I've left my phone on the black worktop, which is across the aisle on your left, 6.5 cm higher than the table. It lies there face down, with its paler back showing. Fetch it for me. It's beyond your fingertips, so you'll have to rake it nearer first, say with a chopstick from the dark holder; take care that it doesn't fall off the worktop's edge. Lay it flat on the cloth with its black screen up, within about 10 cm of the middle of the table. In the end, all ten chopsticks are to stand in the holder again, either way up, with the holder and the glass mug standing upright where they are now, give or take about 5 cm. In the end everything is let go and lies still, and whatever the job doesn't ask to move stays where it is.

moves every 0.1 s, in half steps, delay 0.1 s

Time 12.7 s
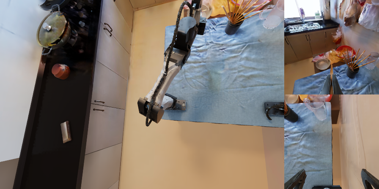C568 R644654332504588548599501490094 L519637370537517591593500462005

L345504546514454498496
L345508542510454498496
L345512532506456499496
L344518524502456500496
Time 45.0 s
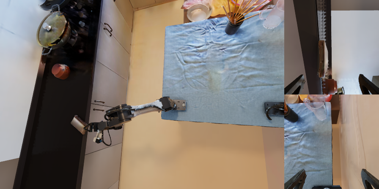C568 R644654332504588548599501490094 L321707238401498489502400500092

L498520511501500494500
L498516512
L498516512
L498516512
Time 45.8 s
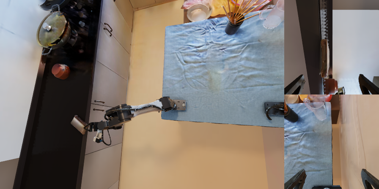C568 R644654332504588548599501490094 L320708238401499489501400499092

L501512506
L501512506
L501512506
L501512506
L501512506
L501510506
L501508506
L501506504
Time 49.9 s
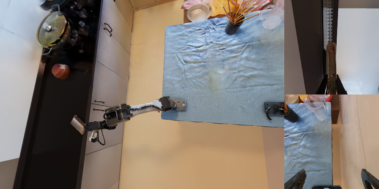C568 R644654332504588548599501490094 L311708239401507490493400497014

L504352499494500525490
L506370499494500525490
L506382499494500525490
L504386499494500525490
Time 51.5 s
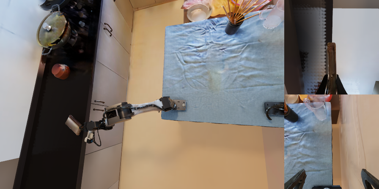C568 R644654332504588548599501490094 L311696239401503490497400498014

L504462499498500512490
L502480498499500506490
L502482500499500506490
L502482500499500506490
L502482498499500506490
L502482498499500506490
L502482500499500506490
L502482500499500506490
L502482500499500506490
L502482498499500506490
L508476499499500506490
L512470498499500506490
L528458510493500505490
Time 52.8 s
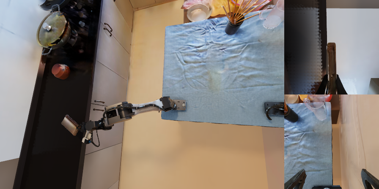C568 R644654332504588548599501490094 L311691239401499490501400499014

L542442519487502504490
L564424542470504503490
L577412560458506501490
L590416590441510500490
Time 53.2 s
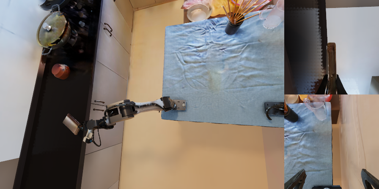C568 R644654332504588548599501490094 L321684243400500491499400507014

L595426610428514496490
L599444619420516493490
L599460619417516491490
L598472615416516492490
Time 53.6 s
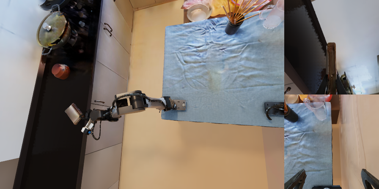C568 R644654332504588548599501490094 L335671261400498500502406535014

L600480613413518490490
L600488613412520492490
L602494613412522494490
L600502613412526496490
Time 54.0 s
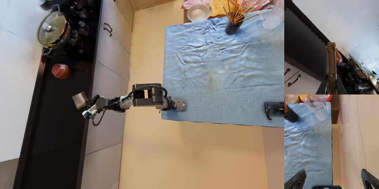C568 R644654332504588548599501490094 L355661284401499514511431572014

L600512613412528496490
L600520615413530500490
L600528615411534503490
L600536615412536507490
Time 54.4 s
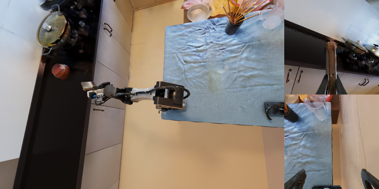C568 R644654332504588548599501490094 L371656302405501530527460588014

L598540613413538510490
L598544613414542516490
L598546611415544522490
L597548610415544528490
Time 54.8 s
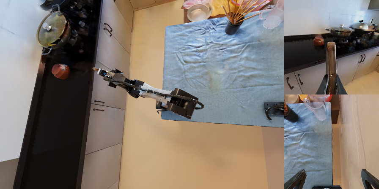C568 R644654332504588548599501490094 L392656326416506554554503584014

L599546609416546534490
L601544605420548542490
L600540599425548547490
L605532592432550554490
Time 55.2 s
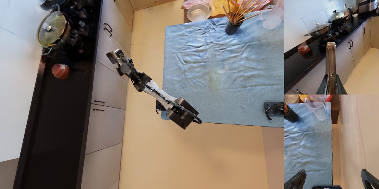C568 R644654332504588548599501490094 L411660345433514573571542557014

L612526587437550559490
L621520581444552564490
L626518574448554565490
L630516564456554566490
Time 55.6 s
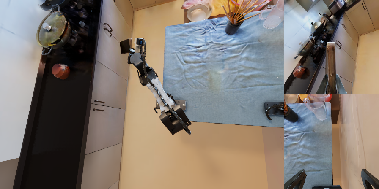C568 R644654332504588548599501490094 L433663359455519587566573519014

L635514557461554567490
L642512547468556564490
L647512540474556561490
L647512528481554556490
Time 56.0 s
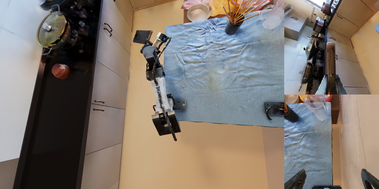C568 R644654332504588548599501490094 L458665367480523595542590488014

L649512520484552551490
L649516508487552547490
L648520498491550542490
L645524484492550540490
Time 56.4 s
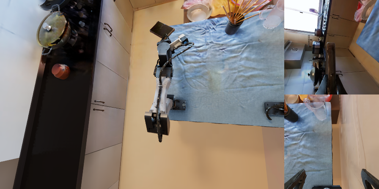C568 R644654332504588548599501490094 L486667367506525597515595474014

L646528476496548537490
L642540464496548535490
L638550455497548533490
L631562444499546533490
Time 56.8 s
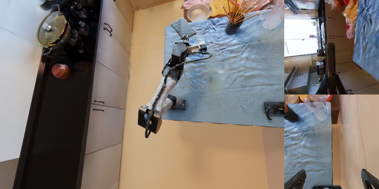C568 R644654332504588548599501490094 L511670360531528591492596473014

L627570434501546530490
L621574425502546526490
L616572420504544522490
L606570416505542517490
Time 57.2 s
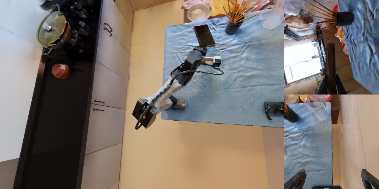C568 R644654332504588548599501490094 L533680346552533578473594478014

L599568415507540515490
L579572426506532511490
L563576439505524507490
L540582463505514503490
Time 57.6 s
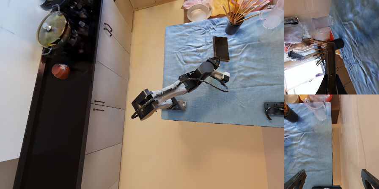C568 R644654332504588548599501490094 L547692330567537565463592486014

L525584480504508501490
L513576496506502499490
L509566505508500497490
L509550507507498493490
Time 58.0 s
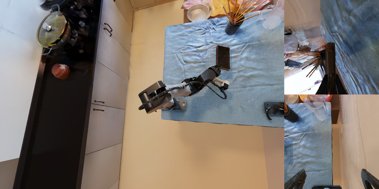C568 R644654332504588548599501490094 L549706327568540562459590487014

L509540507507498493490
L507532505507498493490
L507532505507500493490
L503536504505500495490
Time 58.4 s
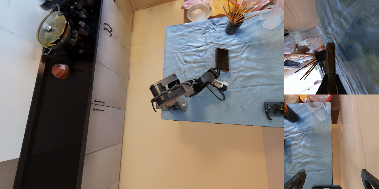C568 R644654332504588548599501490094 L550714327568538562461591488014

L500538502
L498532502
L500528502
L498522502
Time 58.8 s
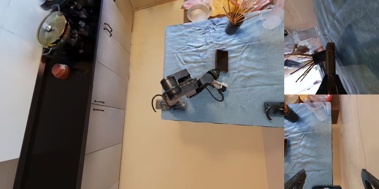C568 R644654332504588548599501490094 L551719328569536563462592489014

L496520501
L494516499
L494518499
L491522497499500506490
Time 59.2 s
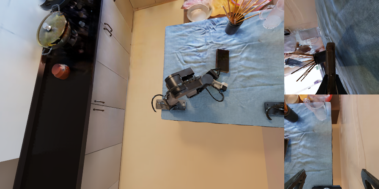C568 R644654332504588548599501490094 L551718328570533563465593490014

L489526498499500508490
L489526498497500509490
L489526498497500509490
L489528496497500509490
L491528495497500509490
L491528495497500509490
L489528498497500509490
L489528498497500509490
L489528498497500509490
L491528495497500509490
L491528495497500509490
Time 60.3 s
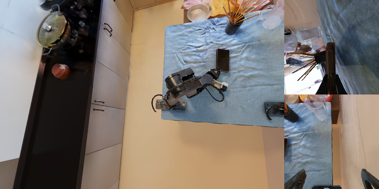C568 R644654332504588548599501490094 L552718328570533563465593490014

L491524495499500508490
L492518499499500506490
L492516499
L494516499
L493516497
L493516497
L493516497
L493516497
L493516497
L493516497
L493516497
L494516499
L494514499
L494514499
L496514499
L496514499
L495516497497500507490
L495518497497500507490
L497524496492500512514
L496530499488500516500
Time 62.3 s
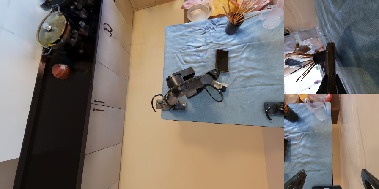C568 R644654332504588548599501490094 L551720328570535563464593490015

L498536498483500521512
L498542498480500524500
L495548493476500528510
L488556488473500531510
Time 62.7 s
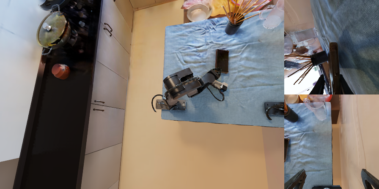C568 R644654332504588548599501490094 L552721328567541562459590486031

L476554480469500534509
L467550473467500534500
L458546464467500536500
L450544458466500538500
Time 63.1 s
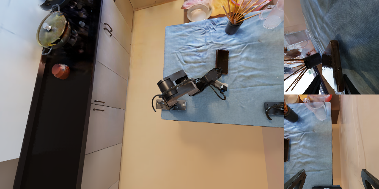C568 R644654332504588548599501490094 L551722327563551559451585479040

L448530454467500536510
L445516452467500536510
L447486452473500531525
L445470452474500529521
